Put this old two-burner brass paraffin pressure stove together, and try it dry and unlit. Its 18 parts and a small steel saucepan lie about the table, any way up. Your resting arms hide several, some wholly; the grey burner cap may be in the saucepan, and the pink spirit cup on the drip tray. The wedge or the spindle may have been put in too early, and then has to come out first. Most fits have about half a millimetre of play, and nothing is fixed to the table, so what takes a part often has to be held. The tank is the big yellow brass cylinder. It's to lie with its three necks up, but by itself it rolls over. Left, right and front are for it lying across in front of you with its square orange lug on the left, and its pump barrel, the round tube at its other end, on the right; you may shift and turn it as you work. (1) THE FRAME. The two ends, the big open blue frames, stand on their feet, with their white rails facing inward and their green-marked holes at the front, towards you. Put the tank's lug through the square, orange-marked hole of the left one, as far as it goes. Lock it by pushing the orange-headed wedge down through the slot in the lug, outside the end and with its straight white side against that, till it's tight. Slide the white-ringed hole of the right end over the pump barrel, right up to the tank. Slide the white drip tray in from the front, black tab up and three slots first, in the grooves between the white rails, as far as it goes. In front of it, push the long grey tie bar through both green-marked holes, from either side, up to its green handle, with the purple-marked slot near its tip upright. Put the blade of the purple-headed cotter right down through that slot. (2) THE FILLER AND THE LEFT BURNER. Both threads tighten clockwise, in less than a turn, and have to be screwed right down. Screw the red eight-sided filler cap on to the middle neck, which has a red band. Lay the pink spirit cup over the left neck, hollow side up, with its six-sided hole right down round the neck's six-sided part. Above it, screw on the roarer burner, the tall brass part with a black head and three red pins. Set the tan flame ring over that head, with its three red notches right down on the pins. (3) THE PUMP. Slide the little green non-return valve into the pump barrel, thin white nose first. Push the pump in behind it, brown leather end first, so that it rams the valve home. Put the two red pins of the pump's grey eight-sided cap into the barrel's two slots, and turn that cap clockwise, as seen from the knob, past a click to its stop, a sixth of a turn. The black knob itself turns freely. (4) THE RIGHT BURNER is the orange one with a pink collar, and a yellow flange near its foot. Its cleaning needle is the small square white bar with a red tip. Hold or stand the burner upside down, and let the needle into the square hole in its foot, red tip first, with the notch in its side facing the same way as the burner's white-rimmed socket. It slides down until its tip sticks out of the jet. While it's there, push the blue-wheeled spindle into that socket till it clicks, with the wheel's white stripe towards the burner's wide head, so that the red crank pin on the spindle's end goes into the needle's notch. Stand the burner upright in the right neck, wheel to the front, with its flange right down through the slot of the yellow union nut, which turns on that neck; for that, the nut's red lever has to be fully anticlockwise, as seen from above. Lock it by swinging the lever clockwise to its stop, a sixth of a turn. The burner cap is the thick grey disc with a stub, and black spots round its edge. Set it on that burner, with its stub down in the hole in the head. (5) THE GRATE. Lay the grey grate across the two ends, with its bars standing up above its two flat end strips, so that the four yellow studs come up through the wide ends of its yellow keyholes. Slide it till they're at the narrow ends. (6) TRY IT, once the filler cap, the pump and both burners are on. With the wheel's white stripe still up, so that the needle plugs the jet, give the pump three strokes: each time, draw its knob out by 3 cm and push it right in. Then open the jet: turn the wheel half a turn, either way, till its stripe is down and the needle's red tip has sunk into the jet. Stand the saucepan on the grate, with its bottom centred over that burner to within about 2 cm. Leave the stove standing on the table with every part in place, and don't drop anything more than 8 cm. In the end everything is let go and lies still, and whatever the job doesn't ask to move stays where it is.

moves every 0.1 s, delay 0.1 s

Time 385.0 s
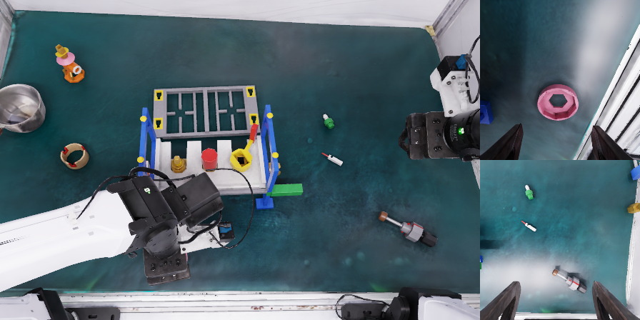C563 R588630326500592540600499502076 L480672286501600499520499402066

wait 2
L501509500500501501500
L501516500
L502518501
L504518503
L505516504
